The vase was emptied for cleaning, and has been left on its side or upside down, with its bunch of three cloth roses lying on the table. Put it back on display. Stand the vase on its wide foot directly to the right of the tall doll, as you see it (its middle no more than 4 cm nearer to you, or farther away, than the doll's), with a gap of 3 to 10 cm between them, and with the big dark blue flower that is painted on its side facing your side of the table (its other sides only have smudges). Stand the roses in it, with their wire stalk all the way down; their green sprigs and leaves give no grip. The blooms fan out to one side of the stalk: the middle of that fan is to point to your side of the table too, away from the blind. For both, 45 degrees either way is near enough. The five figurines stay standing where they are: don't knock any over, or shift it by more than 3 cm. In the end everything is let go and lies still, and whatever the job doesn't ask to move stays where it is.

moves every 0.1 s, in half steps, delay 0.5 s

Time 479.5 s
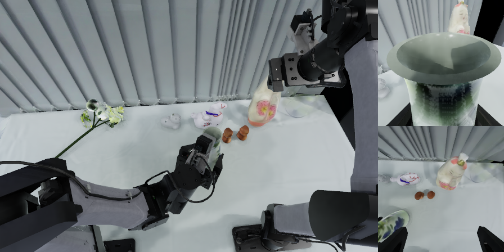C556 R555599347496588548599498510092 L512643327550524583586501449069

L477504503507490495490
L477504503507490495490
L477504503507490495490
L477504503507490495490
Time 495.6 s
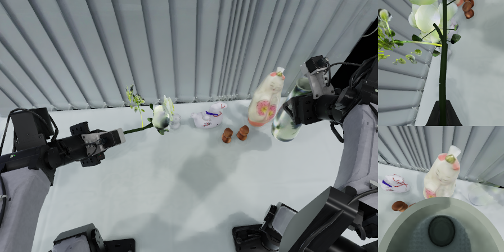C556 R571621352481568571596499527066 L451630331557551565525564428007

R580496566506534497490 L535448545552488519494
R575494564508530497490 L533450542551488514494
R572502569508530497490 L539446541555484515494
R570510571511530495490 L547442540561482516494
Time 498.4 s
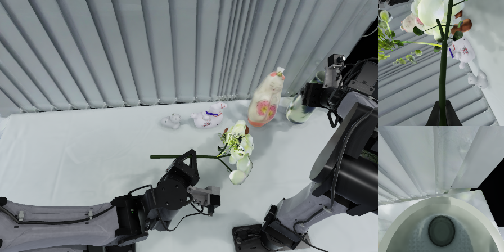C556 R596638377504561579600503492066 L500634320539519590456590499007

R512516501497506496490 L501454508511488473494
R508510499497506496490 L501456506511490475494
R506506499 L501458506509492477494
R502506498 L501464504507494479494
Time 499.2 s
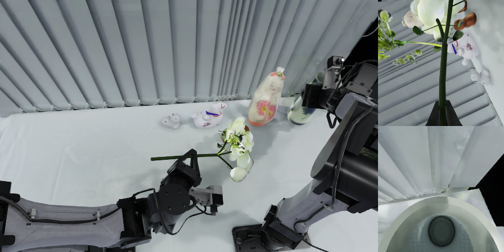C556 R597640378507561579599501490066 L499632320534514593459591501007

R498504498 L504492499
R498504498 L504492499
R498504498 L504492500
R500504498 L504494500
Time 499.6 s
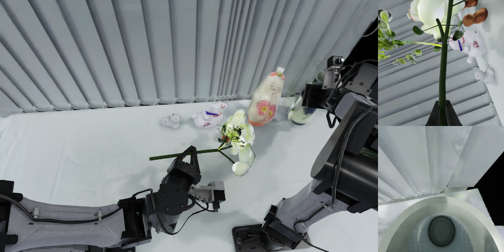C556 R597640378508562578599501489066 L499629321533510594464593502007

R500504498 L504496499
R498504498
R500504498
R500504498
R500504498
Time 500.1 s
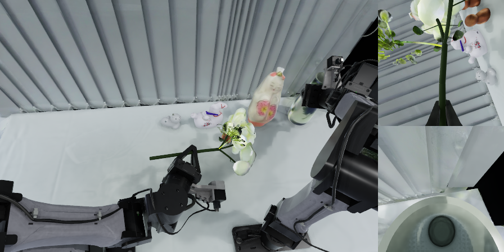C556 R597640378508562578599501489066 L500628321533510594465594503007

R498504498
R498504498
R498504498
hold
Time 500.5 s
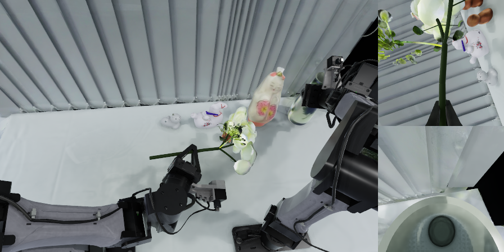C556 R597640378508562578599501489066 L500628321534509594466594503007

R498504498500500502525
R498504498500500502525
R498504498500500502522
R497508496
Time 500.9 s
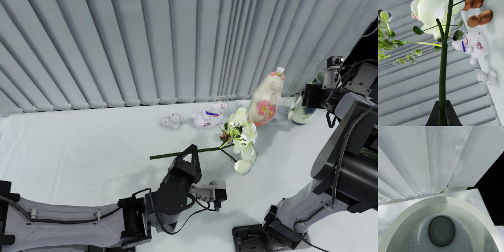C556 R597640378508562578599501489066 L500628321534509594466594503007

R497510494
R497510494
R494494471
R492478449496498503500
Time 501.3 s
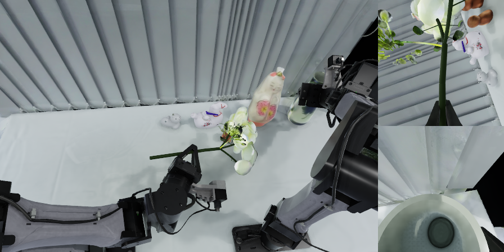C556 R598639378509560579599500489089 L500628321534509594466594503007

R476450416491500507500
R467422395491502509500
R429428390481510522500
R400448393469518536500
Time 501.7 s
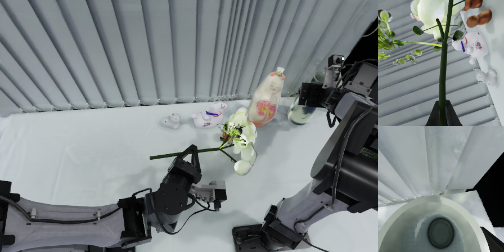C556 R598639378509560579599500489089 L500628321534510594466594503007

R383472401458528547500
R380480409453536551500
R383488407449544552492
R389492402447548552492
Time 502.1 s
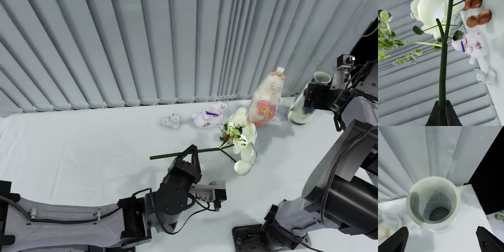C556 R595628366511561578599502485089 L500628321534510594466594503007

R392492400447552550492
R392490396446554548500
R392488396446554544493
R394486396446556542495
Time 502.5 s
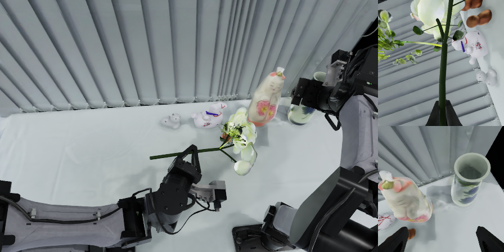C556 R576622356502574567594521474087 L500628321534510594466594503007

R398486395445556539493
R400488397443556539495
R402490399439556537493
R399492401437556537495
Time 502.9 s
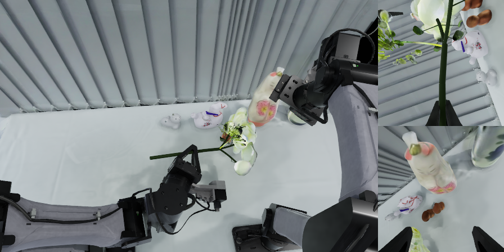C556 R556619347492586550580535452077 L500628321534510594466594503007

R405496404439552533494
R413496409442550531500
R433512423451540522493
R449526441460532515495
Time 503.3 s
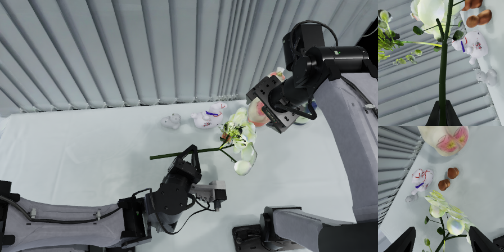C556 R537616337481592533560537430068 L500628321534510594466594503007

R471538458471520506493
R486546470480512502495
R494528483488506501500
R496512485494504501500
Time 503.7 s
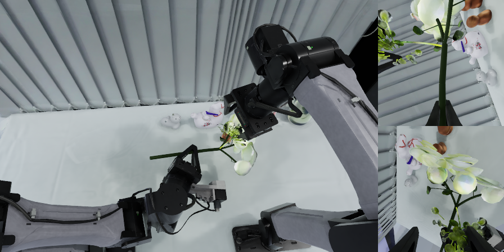C556 R521616328470594517539529413060 L500628321534510594466594503007

R500502486
R500504482494500499500
R503504478492498499500
R503504476492498499500
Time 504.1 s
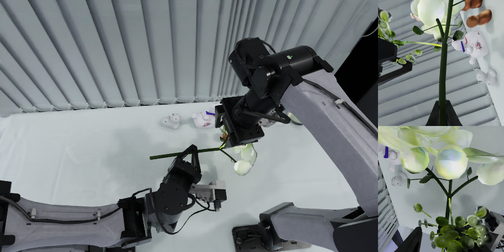C556 R517622324469595510531520407054 L500628321534510594466594503007

R505502478492498499500
R504500482
R504500484
R506500487
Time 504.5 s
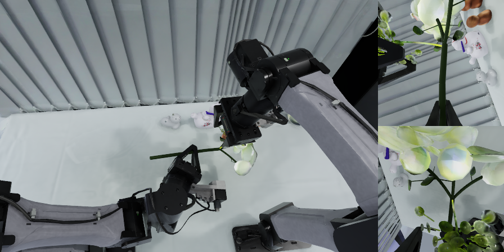C556 R516622325469594511530521407054 L500628321534510594466594503007

R505500489
R503500492
hold
hold
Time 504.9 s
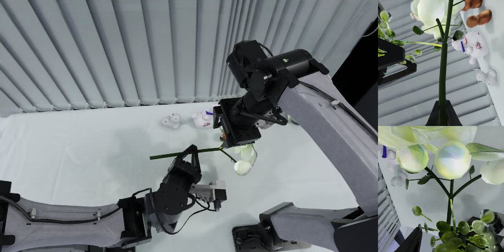C556 R516622324468594510530520407054 L500628321534510594466594503007

hold
hold
hold
R492522503
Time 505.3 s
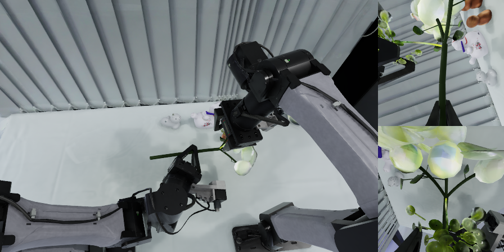C556 R517622323469595508530518406054 L500628321534510594466594503007

R486540502
R483546506
R482538518506504503500
R481528526509506505500
R481526526512506503500
R483518524510504503500
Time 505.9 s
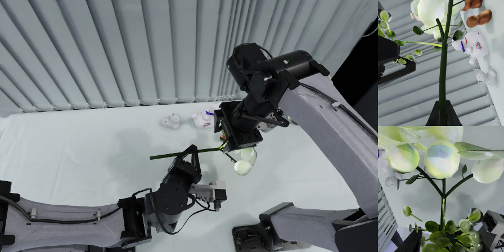C556 R516627320470595504533514406054 L500628321534510594466594503007

R485514524510504503500
R489514525510506503500
R489518521508506503500
R490516519508504501500
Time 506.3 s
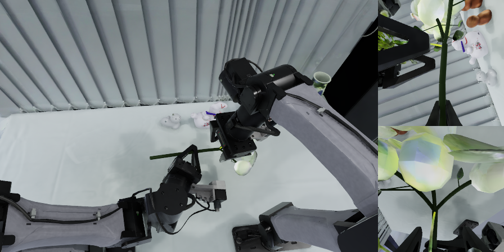C556 R514633320470595503533513406054 L500628321534510594466594503007

R489512521508504501500
R489510521510504501500
R493508521508506501500
R495506522508506501500
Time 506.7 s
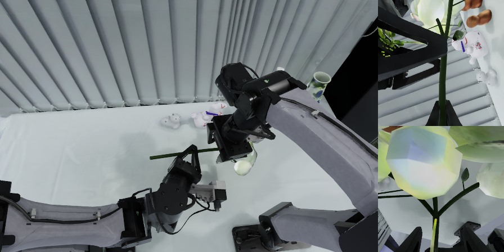C556 R513635320469595503532514406054 L500628321534510594466594503007

R497502522508506501500
R498504520508504501500
R498504518508504501500
R500502518506504501500
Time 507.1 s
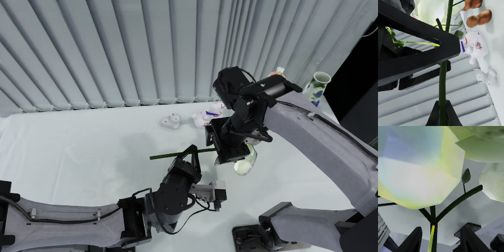C556 R512636320469595504532514407054 L500628321534510594466594503007

R500500516506504501500
R500498514504504500500
R499500508504502499460
R501500506502502498460
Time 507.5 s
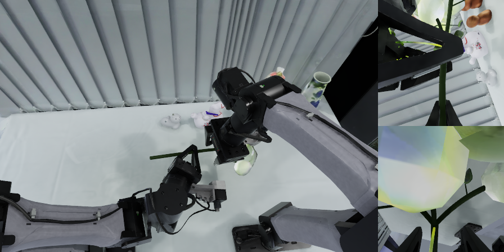C556 R512637320469595504532515406054 L500628321534510594466594503007

R503500504502502498466
R504502502500502498476
R502502500500500498476
R502500500500500498476
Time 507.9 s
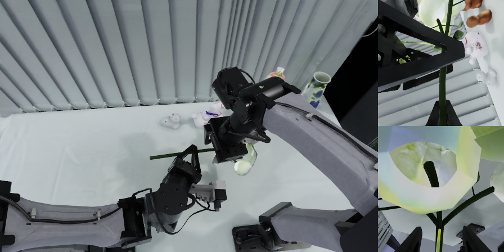C556 R511637322468594506531517407034 L500628321534510594466594503007

hold
hold
hold
hold
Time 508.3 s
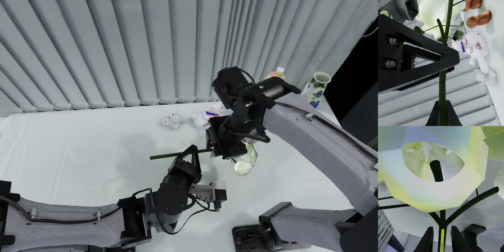C556 R511637322468594507531517406024 L500628321534510593466594503012

L498500500500498500534
L500500500500500500534
L500500500500500500522
hold
R496498500
R496498500
R494498499 L491498477
R494498497 L482496451
R496498500 L467494425
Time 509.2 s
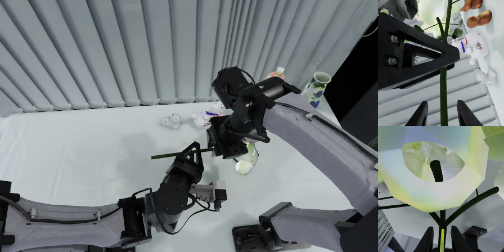C556 R512637323470595508530518406024 L500628321534510593466594503040

R496498500 L448506417498494504500
R512488520510496497490 L441502426490500499500
R526478537521492495490 L437494440487506492500
R548458564538486489490 L440480460484512484500
R568442585551480482490 L454468468482520480500
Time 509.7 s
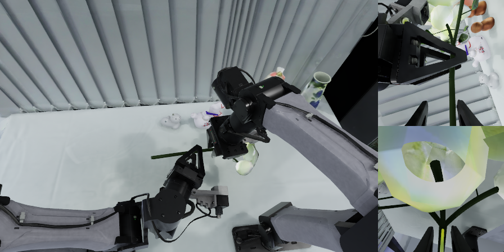C556 R512637323470595508530518406024 L501622311541506591473596506040

R583428593561474477490 L466468478482520482500
R591418596568470472490 L478472479484524484500
R593412594572466469490 L488484480485524490500
R593408594575464465490 L495494479489524495500
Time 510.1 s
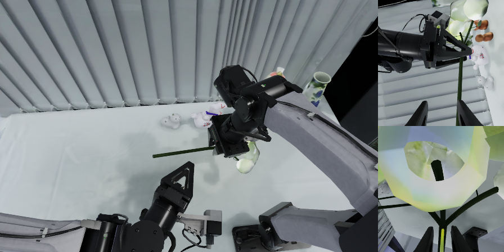C556 R515635326470595512532522408024 L495616300549506587486599501040

R591404592575464463490 L498498482490520497500
R589398592575464461490 L500498484492518497500
R587390591577464461490 L501504488496512501500
R584382589578462459490 L503508492498510504500
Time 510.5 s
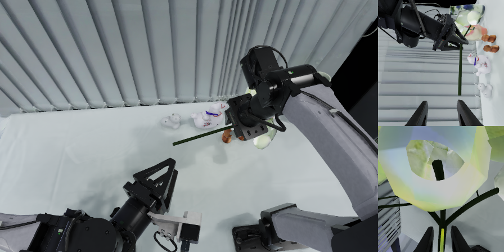C556 R528626339476591534541541419024 L489606298558503581505600493040

R576376586580460460490 L505512495499506506500
R572370584582458458490 L505512495499504506500
R571366581582456458490 L502510496499504506500
R569362579582456456490 L502510498
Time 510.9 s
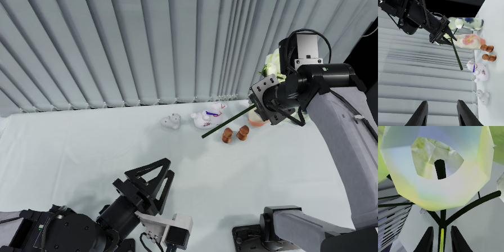C556 R544617350485581557557554438024 L487603296564502577510599489040

R567364577582456454490 L502508498
R565366575581456452490 L502504498
R564366566581458450490
R565362560583458446490
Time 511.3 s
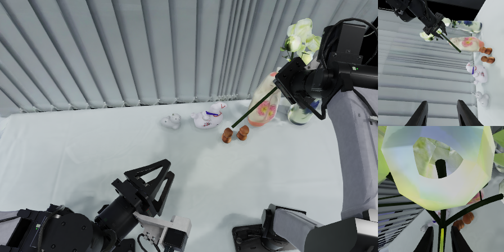C556 R561604361488561578574558465024 L488604295566503575508599488040

R562360550584458444490
R563362544582458442490
R558368535580458439490
R555374527576458439490
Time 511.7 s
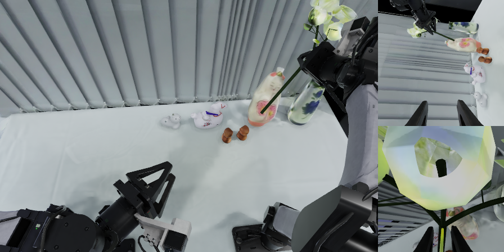C556 R573595369486542589584553488024 L488605295567505574506599488040

R542394515568462442490
R533410506561466445490
R514438498550474454490
R507458495541478461490
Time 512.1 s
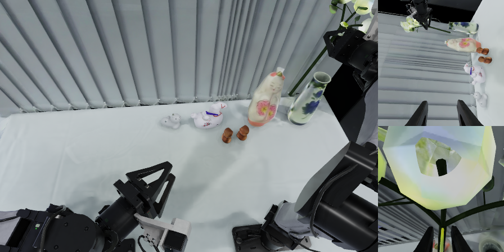C556 R589582378477514596592534517024 L488605295567505574507599488040

R497478492528486469490
R493498491519490480490
R495506493512494487490
R497508496507496491490
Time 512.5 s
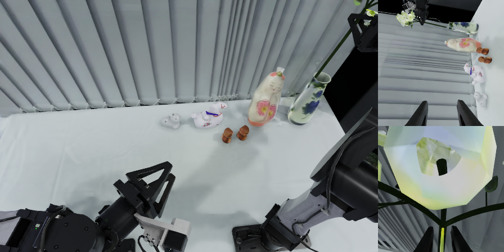C556 R596575381467499594593514533024 L488605295567505574507599488040

R500500496507498493490
R500502496505498495490
R502502496505498495490
R502504498
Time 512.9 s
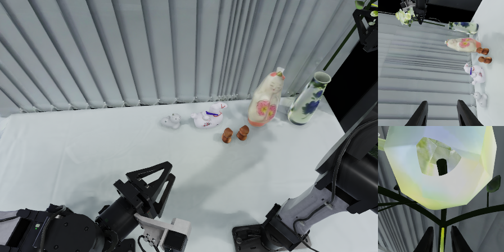C556 R596573381461493592592501539024 L488605295567505574507599488040

R502504498
R504506500
R502504500
hold
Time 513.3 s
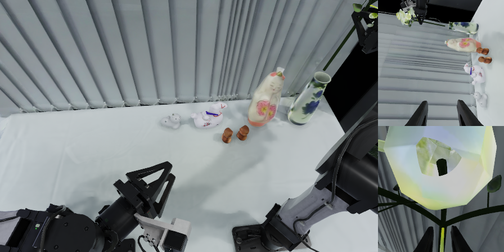C556 R596573380461492592592500540024 L488605295567505574507599488040

hold
hold
R500514502494502499490
R499526506490502497490
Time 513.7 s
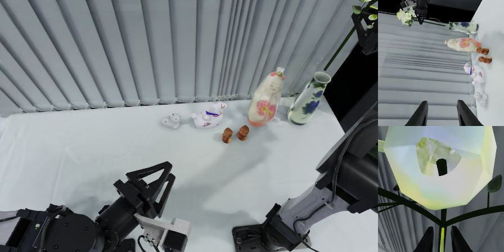C556 R596573380460492591592497540024 L488605295567505574507599488040

R499546506488502497490
R498558504490500499490
R498572504494500501490
R498580504
R500580504
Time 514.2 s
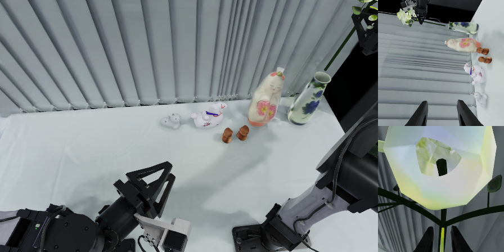C556 R596575380460493591592497540024 L488605295567505574506599488040

R500578504505500493490
R500576504507500491490
R500574504507500489490
R500568502507500489490
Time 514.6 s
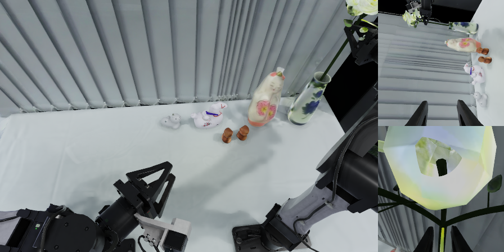C556 R596588381460497592592502540024 L488605295567505574506599488040

R498562502509500489490
R498552502509500489490
R498544502509500489490
R498526502509500489490
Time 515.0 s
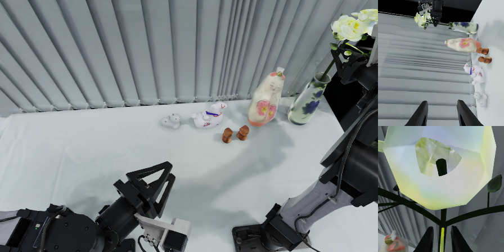C556 R596604381460498592592504540024 L488605295567505574506599488040

R498516502509500491490
R498504502507500491490
R500502502505500495490
R500504502
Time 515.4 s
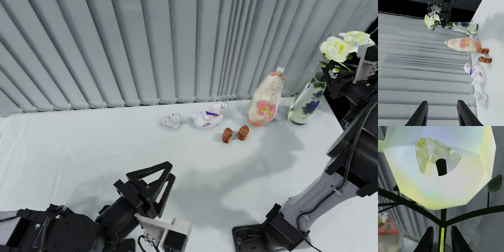C556 R596614381460498592592503540024 L488605295567505574506599488040

R500504502
R498504502
R498504502
R498504502
